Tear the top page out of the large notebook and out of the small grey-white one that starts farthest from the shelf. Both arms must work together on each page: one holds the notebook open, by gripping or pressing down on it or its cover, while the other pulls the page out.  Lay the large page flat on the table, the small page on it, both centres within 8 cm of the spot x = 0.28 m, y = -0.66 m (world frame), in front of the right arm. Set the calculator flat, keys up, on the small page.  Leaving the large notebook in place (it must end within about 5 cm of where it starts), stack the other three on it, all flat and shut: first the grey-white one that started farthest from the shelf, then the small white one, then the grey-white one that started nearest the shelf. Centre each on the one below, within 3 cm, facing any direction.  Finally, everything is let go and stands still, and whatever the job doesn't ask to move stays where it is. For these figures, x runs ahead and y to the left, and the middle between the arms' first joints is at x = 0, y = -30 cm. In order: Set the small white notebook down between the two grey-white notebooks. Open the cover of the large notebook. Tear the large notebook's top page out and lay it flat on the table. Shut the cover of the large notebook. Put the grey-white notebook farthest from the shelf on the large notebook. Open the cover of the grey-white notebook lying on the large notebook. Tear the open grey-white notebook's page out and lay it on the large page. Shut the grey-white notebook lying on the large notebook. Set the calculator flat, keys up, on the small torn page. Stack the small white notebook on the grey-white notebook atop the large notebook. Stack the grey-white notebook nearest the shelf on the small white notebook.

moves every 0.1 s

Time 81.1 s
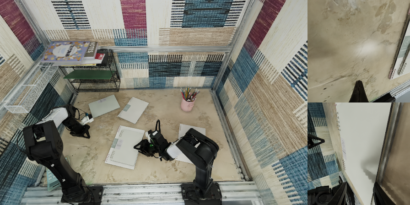C551 R467714337414550515548587486043 L395710351532594489592467481000

R489483509501503499500
R488476510501503499500
R491477510502503500500
R493479509502503501500
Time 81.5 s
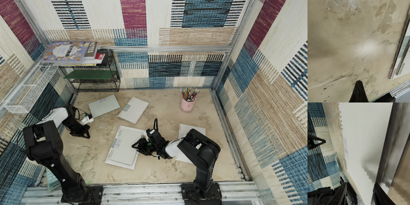C551 R465712338415551514549586485043 L395710351532594489592467481000

R496486508502503501500
R497489508502502500500
R497488508502502501500
R497488508503502501500
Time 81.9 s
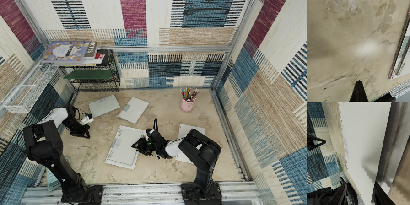C551 R465711338416552514550585484043 L395710351532594489592467481000

R497488508503502501500
R497490507503502501500
R498494505
R499498502
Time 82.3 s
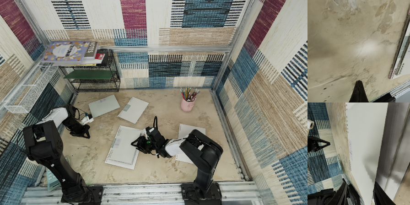C551 R464708340415551517549586485043 L395710351532594489592467481000

hold
hold
hold
R491488501500500500509
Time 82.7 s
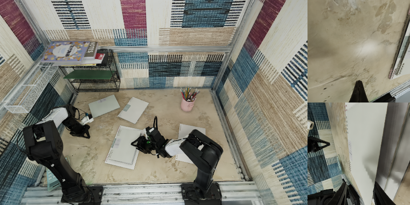C551 R464708340416551517549586485045 L395710351532594489592467481000

R483476503500500500509
R476465505
R481471504
R482477502498500499510
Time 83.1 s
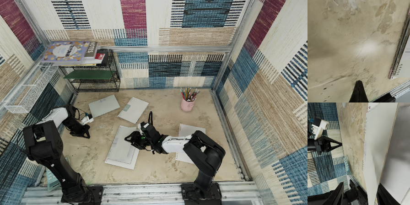C551 R457697342414548518546588489051 L395710351532594489592467481000

R482484501496500497510
R477482502496500496505
R482487501496500497500
R479493502496500497510
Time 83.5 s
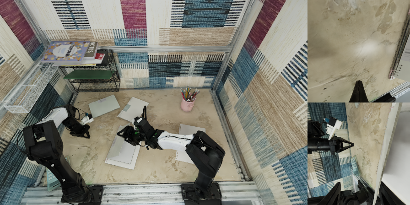C551 R448685344413545519544589490063 L395710351532594489592467481000

R477502503495501495510
R470502505495501494506
R476506503495501494500
R475509504495501494511
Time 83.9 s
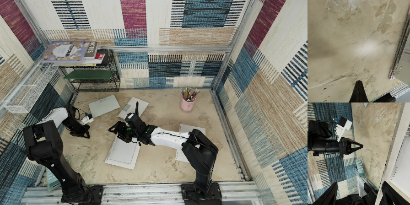C551 R438678346413545519544589490074 L395710351532594489592467481000

R472514506495501494511
R464515508495501494505
R473518505495500494500
R473524504496501494507
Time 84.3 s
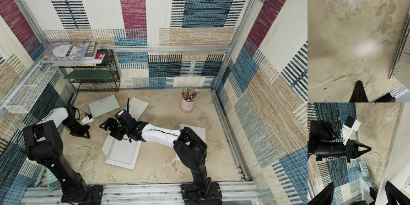C551 R428676348413545518544589489081 L395710351532594489592467481000

R470529506496501494507
R462533508496501494500
R473533505496500494500
R478541504496501494500
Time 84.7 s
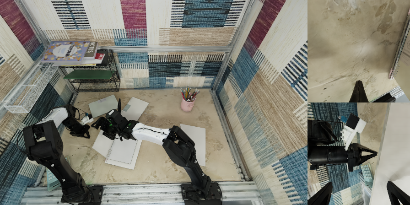C551 R417679350413546518545589489088 L395710351532594489592467481000

R479546505496501494500
R482541505497501496500
R490535502497500496500
R498525500497500497500
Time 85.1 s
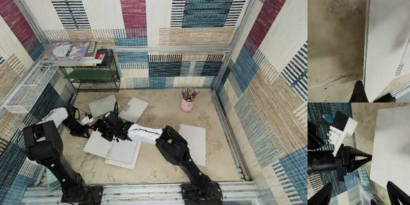C551 R412686351415549518547587487088 L394710351531594490593467481000

R499517501
R499516501
R510521494497500490487
R522525487495500482487
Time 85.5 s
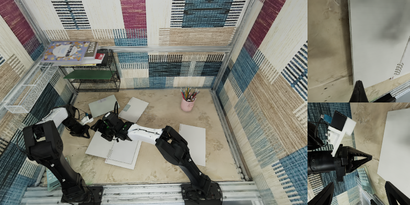C551 R413687351416551517549586486079 L394710351531594490593467481000

R535527481494500477480 L513498496499500493500
R542522475494500475486 L524495493498500487500
R538511478497499480493 L527495492497500485500
R542506477497499480486 L534496488496501483500
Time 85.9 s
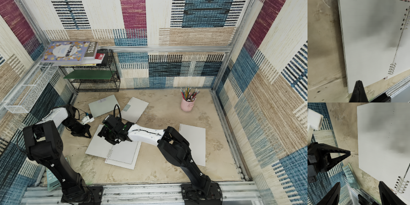C551 R420694346427567514564574481062 L397709351537592490591462482000

R546510476497499479486 L540499485495501481500
R546514476496499479493 L542500484494501481500
R549517474496499478487 L545502483494501480500
R551517473496499478487 L545504484494501479500
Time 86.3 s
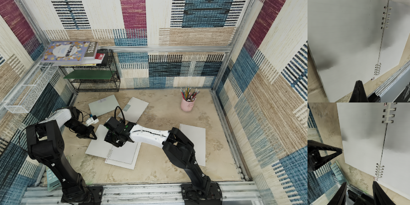C551 R429696341438578512575563479043 L406709349550585487584448483000

R551516473496499478493 L543505484494500480500
R551515473496499478486 L541509487495500479500
R552515473496499478486 L539512489496499479500
R551515475496499478493 L535513491497499480500
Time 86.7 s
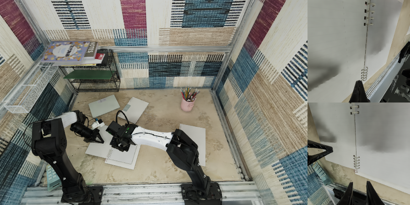C551 R440701334453588509585548477023 L417713345565574482573433487000

R551515475495499478500 L525508494499500485500
R548514477496499478500 L516501498502500490500
R547514478496499479500 L510497499503500494500
R541511481497499482500 L508497497502500496500
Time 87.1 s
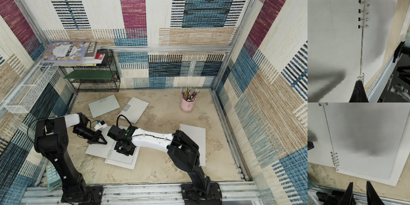C551 R450706328469595505592531477023 L422716344571568482567426489000

R537509483497500484500 L508498496501501496500
R534507486497500485500 L507497495500501496500
R531505487497500486500 L506497496
R530505488497500487500 L504498497
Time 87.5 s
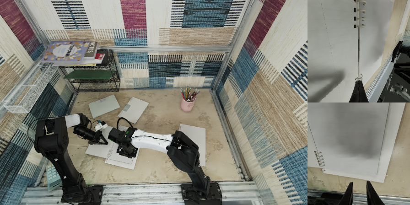C551 R455708326478597504595522477023 L423715344573566482565425488000

R527505489497500488500 L502498498
R526506489497500488500 L501498499
R525506489497501488500
R526507489497501488500
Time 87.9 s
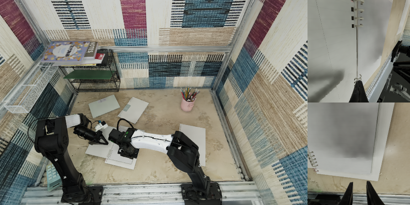C551 R457709324483598503596518477023 L424715344574565482564424488000

R523506491498501489500
R521506492498500491500
R519505493498500492500
R518505494498500492500
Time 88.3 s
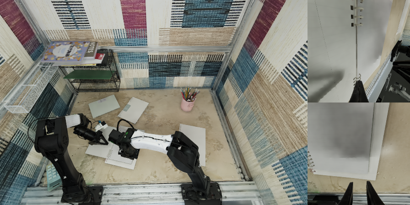C551 R458709324484599502596516477023 L424715343574565481564424489000

R518505494498500492500
R518505493498500492500
R516505494498500493500
R512504495499500495500
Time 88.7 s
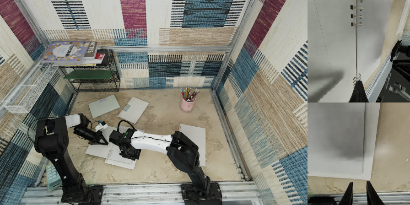C551 R461710323489599501597511477023 L424715343574565481564424489000

R508502497499500497500
R503500499
hold
R499498501
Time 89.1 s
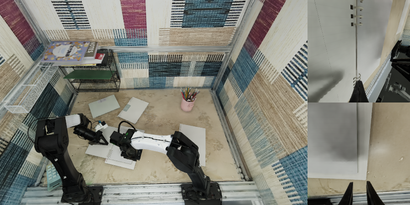C551 R463711322492600501597508477023 L424715343574565481564424489000

R498498501
R498498501
R499498501
R499499501
R499499501
R498499501
R498499501
R499499501
R499499501
R498499501
R499499501
R499499501
R499499500
R499499500
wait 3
R497508503 L507507503
R495517506500501500500 L515514506500501501500
R494526509 L514517506
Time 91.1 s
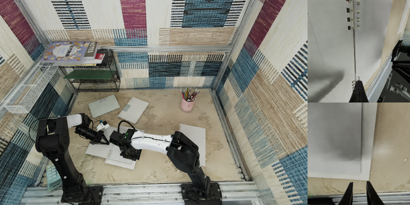C551 R461710323489599502597511477023 L427716344573566480564425486000

R494535510 L508519504
R500538507498501496500 L498524499498499503500
R504535503498501495500 L492530493495500506500
R506528499498500495500 L488534488493502509500
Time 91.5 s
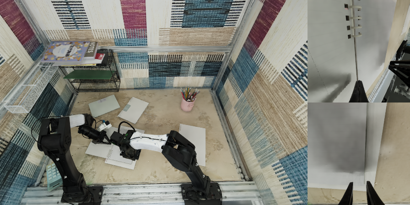C551 R460717325489599502596511475023 L427719345570569480567427484000

R506525498498500495500 L486536485493503511500
R507527498498500494500 L489530487494503508500
R509529497497500493500 L492523489495502505500
R496526501497500493500 L494520490495501504500
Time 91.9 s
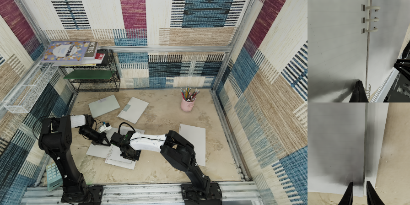C551 R460719325490599502596511475023 L426722344566571478570430483000

R483524504497500494500 L494520490495501504500
R470520507498500496500 L494519490495501504500
R465517507499500498500 L494519491495501504500
R467519505499500499500 L494519491495501503500
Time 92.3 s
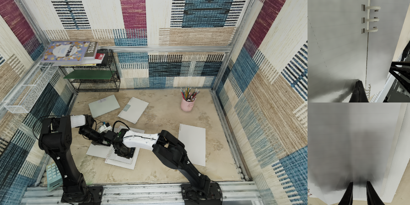C551 R451720329490599501596510475023 L426722344567571478570430484000

R472520501 L495519491495501503500
R475522500499500499500 L495519491495501504500
R483523498 L495518491495501504500
R488524497498500498500 L494518491495501504500
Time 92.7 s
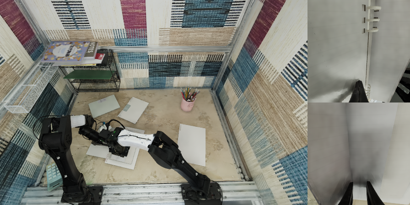C551 R443720330488599502596513475023 L426722344567571478569430484000

R488524497498499497500 L494518491496501504500
R486525497498499497500 L494518491496501504500
R487525497498499498500 L494518491495501504500
R488526496 L494518491496501504500
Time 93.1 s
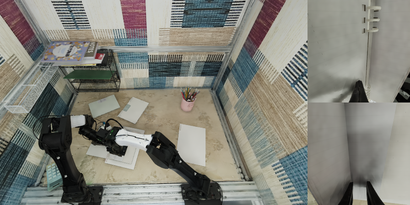C551 R440719331487599502596513475023 L426722344567571478569430484000

R489526496 L495518491495501504500
R488526496 L495518491496501504500
R489527496 L495518491496501504500
R492528495498500498500 L494518491496501504500
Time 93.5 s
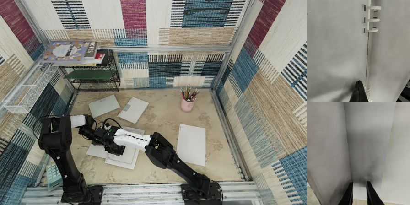C551 R437719332486599503596514475023 L426722344567571478569430484000

R496528494498500497500 L494518491496501504500
R497528493498500497500 L494518491496501504500
R497528493498499497500 L495518491495501504500
R497528493498499497500 L495518491496501504500
R497528493498499497500 L495518491496501504500
R498528494498499497500 L494518491496501504500
R498528494498499497500 L494518491496501504500
R495513495499499500500 L494518491496501504500
R492498496500499504500 L495518491495501504500
R491479496501499508500 L495518491495501504500
R490460496502499513500 L495518491496501504500
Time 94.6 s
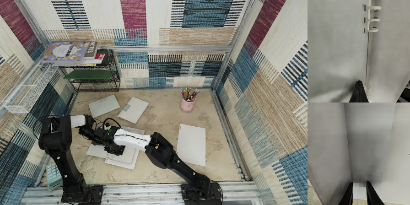C551 R437718332484599503595516475023 L426722344567571478569430484000

R488454497502499514512 L494518491496501504500
R487453498502499513512 L494517491496501504500
R487466500502500509525 L494517491495501504500
R489480499500500505519 L495516491496501504500
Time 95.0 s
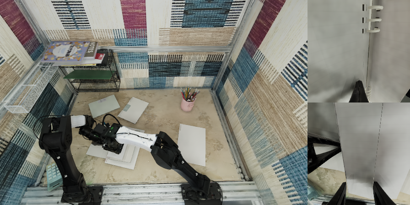C551 R434708332474597506593526476044 L426723344567571478569430484000

R489487499500499503528 L495516491496501504500
R490491498499499501519 L495516491496501504500
R492498497498499499528 L495516491496501504500
R494505496498499497519 L495516491496501504500
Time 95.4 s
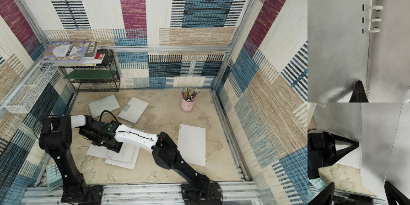C551 R429701334468595508591533476085 L426723344567571478569430484000

R498520495497499496510 L495516491496502504500
R500528494497499496500 L495515491496501504500
R501531495497499497500 L495515491496501504500
R500531495498499497500 L494516491496501504500
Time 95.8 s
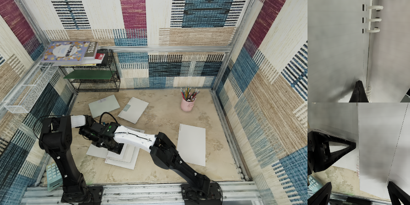C551 R430705333470595507592530476090 L426723344567571478569430484000

R498527496 L495516491496501504500
R496523498 L495516491496501504500
R496522498 L495516491496501504500
R497523497 L495515491496501504500
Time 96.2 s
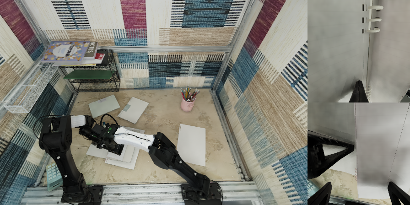C551 R429709333470595507592530476090 L426723344567571478569430484000

R499523497 L495516491496502504500
R500522496 L495516491496501504500
R498518497498500498460 L495516491496501504500
R497516497498500498460 L494516491496501504500
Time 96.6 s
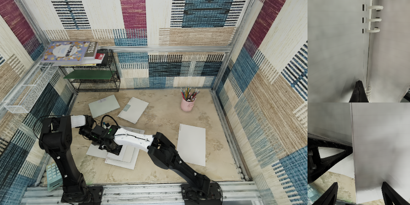C551 R429712333471595507592530476060 L426723344567571478569430484000

R497514497498499498460 L495516491496501504500
R497510497499499499460 L495516491496501504500
R496506497499499500460 L495516491496501504500
R496505498499499500479 L495516491496501504500
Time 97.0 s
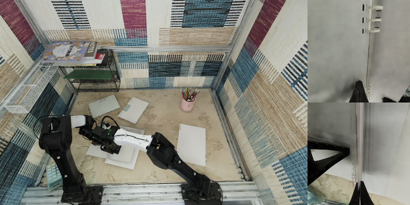C551 R429714333472596506593529476003 L426723344567571478569430484000

R497505498 L495516491496502504500
R495504498 L495516491496502504500
R495504498 L495516491496501504500
R495504499 L494515491496501504500
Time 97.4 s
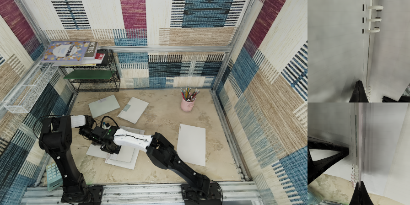C551 R429714333473596506593528476003 L426723344567571478569430484000

R496504499 L494516491496501504500
R496504499 L495516491496501504500
R496504499 L495515491496502504500
R496504499 L495515491496502504500
R496504500 L495516491496501504500
R496504499 L495516491496501504500
R496504500 L495515491496501504500
R496503500 L495515491496501504500
R498489499 L495515491496501504500
R499476499 L495515491496501504500
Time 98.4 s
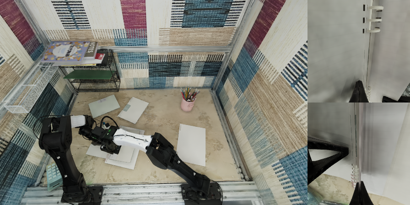C551 R429714333473596506593527476002 L426723344567571478569430484000

R501463498 L495515491496501504500
R502450498 L495515491496501504500
R503451498 L494516491496501504500
R501454500502500504499 L494516494497502504500
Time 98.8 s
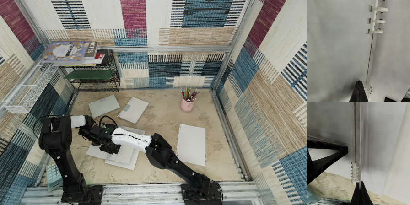C551 R430712332477597502594523475002 L426723343568570477569429486000

R500457503504500505499 L494517497499502505500
R499458504505500506499 L494517498499502505500
R498459505506500506499 L493516499500502505500
R503467504505499504499 L493516499500501505500
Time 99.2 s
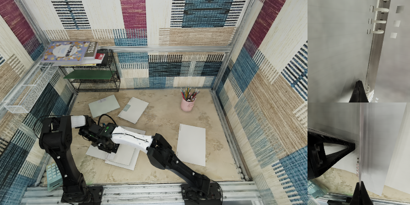C551 R428708332473596502593526474002 L426723342568570476569429487000

R506474504504500501499 L493516499500501505500
R508483504 L493516499500501505500
R508494503 L493516499500502505500
R508503501500499497499 L494516499500502505500
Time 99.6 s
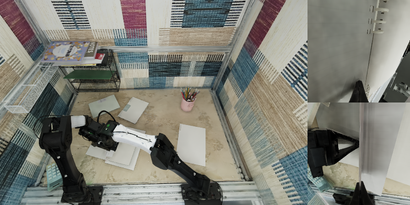C551 R428700332470595506592531475002 L426723342568570476569429487000

R505506500 L494516499500502505500
R504506500 L493516499500501505500
R503506500 L493516499500501505500
R502505501 L493516499500501505500
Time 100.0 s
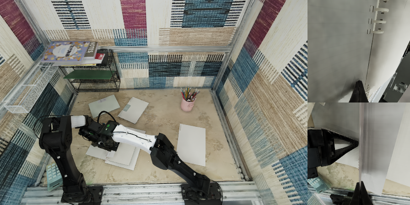C551 R429701332472596505593529476002 L426723342568570476569429487000

R500502501 L493516499500502505500
L493516499500502505500
L493516499500501505500
R514499500500501499499 L494512499501500502500
R529497500499501498499 L496507499501499500500
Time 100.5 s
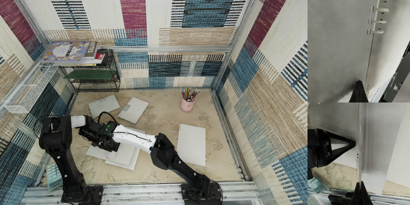C551 R432703331475597504594526476002 L426723342568569476569429487000

R541493501499502497499 L498503499502499498500
R524487506 L498504499
R522487507501501503499 L499500499502499497500
R526493504501501502499 L500496499503498495500
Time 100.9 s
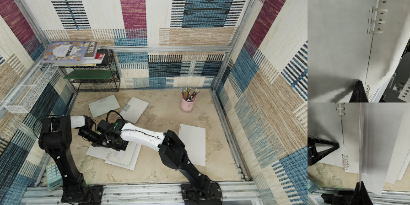C551 R444700331478597504594523474002 L426723342569568477568427488000

R538498501500501499499 L500492499503498493500
R525495503 L500492500503498494500
R522493505501500502499 L501491500503499496500
R526495504501500501499 L502490500502499497500
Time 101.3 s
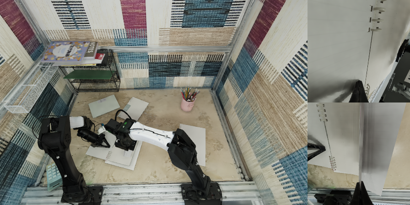C551 R454699332479598504594521473002 L425723342571567478566426488000

R538499502 L502488500502499497500
R527498503 L502488500502499497500
R526496504500500501499 L502487500502499497500
R527498503500500500499 L502486500502499497500
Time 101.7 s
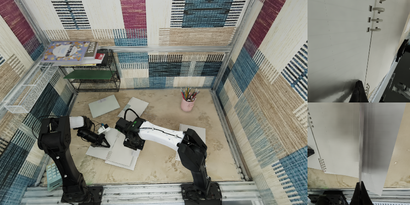C551 R466698332481598504594519473002 L425722342571567479566426488000

R538501501 L502484500502499497500
R527500501 L502485500502499497500
R527498501499500500499 L502479501502499497500
R529499500499499500499 L502474501502499497500
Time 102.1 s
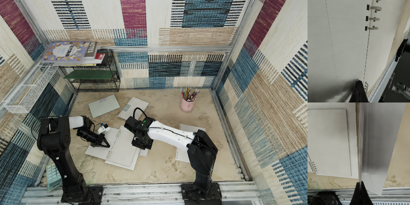C551 R477698333483598504594517472002 L425721341571567478566426488000

R539503499498500498499 L502469501502499497500
R528501499 L502472503502499497500
R527501499 L495470510505495495514
R532503497498499499499 L488468516507491493510
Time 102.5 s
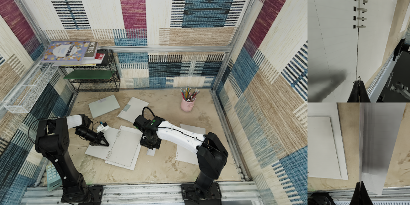C551 R488698333485599505594516471002 L424716342572567480566426488008

R542504497497499497499 L483463521510487491507
R529501499 L489467518509490491500
R528502498497499499499 L489469520510490490509
R533505496497499498499 L487470523511490490509
